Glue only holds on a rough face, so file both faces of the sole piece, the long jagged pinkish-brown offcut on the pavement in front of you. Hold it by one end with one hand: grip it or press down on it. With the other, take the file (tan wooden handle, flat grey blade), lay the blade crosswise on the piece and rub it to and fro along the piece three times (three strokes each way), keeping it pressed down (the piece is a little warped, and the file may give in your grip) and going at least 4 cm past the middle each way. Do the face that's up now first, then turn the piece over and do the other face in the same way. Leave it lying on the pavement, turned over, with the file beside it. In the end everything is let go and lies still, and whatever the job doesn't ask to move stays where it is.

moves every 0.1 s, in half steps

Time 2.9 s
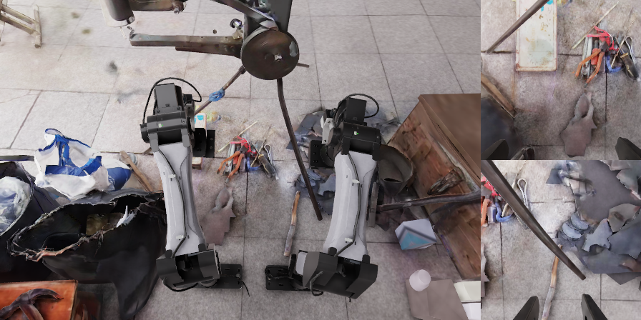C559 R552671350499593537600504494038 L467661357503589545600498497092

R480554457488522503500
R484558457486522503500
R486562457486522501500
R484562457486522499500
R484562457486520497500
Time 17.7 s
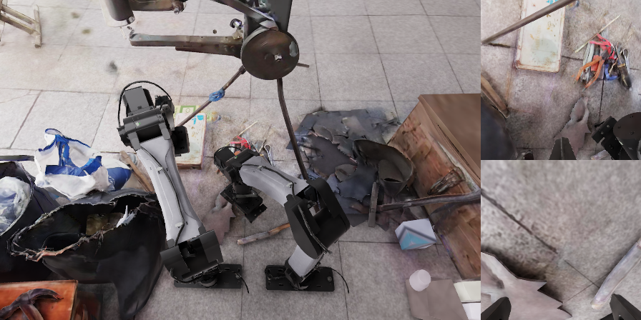C559 R501720335502600491571492430087 L459663358512588546598483507000

R453506562510440504500 L506484510510506500500
R453510564512446505500 L506484508508506500500
R461510558512454503500 L506484508508506500500
R466510552512464503500 L506484508508506500500
R470510545512470503500 L506484508508506500500
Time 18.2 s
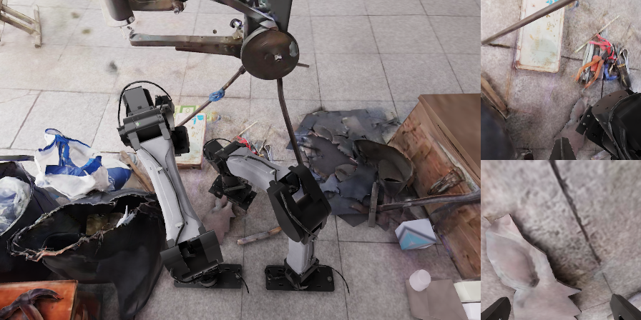C559 R493722343501600493587496451088 L459663358512588546598483506000

R474512541512474501500 L506484508508506500500
R476510539512478501500 L504484508508504500500
R478508537512480501500 L502488506506504500500
R482506535512484501500 L500492504
R483504533512486501500 L500496504
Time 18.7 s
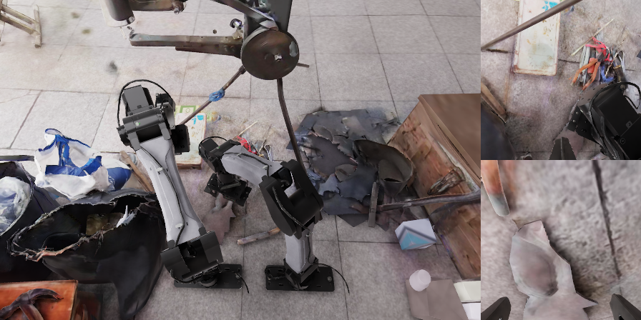C559 R489724346500600494592497460088 L460661359514587548598482503000

R483504533512486499500 L500496504
R483506533512486499500
R485504531510488500500
R491502526510490500500
R495498522510492500500
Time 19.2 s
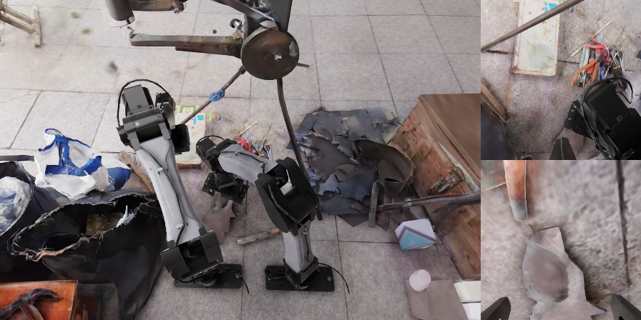C559 R487726348500600495593498464088 L460661359514586548598482503000

R497498520510494500500
R497498520510496500500
R497498520510496500500
R497498520510496500500
R497498520510496500500
R497498520510496500500
R497498520510496500500
R497498518508496500500
